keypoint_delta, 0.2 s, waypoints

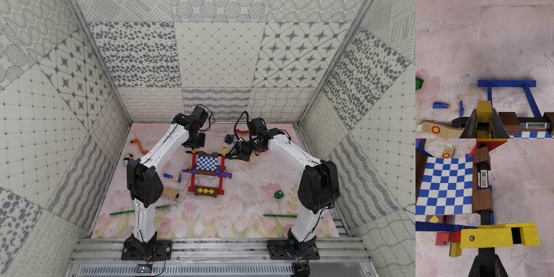R 113 716 484, -69 72 8, 11 0 99, 16. L -60 686 526, 3 94 34, 99 0 -11, 16. Camera 881, 0 77 64, 100 0 0

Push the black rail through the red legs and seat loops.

R497500499503500519500500487 L502499498486499505518499501
